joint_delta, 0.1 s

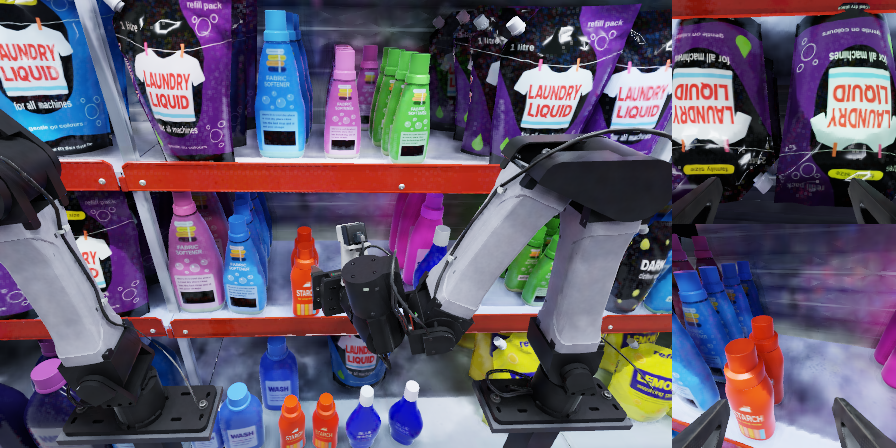R joints 86 98 31 52 68 15, 174 18 148, 95 30 -11, 30 -95 -2, 78. L joints 95 94 82 -87 56 -78, 110 588 225, 83 -1 -56, 2 100 0, 92. Camera -326 40 519, 87 -3 -49, -3 -100 1

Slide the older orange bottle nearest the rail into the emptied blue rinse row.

R510565557520445465499
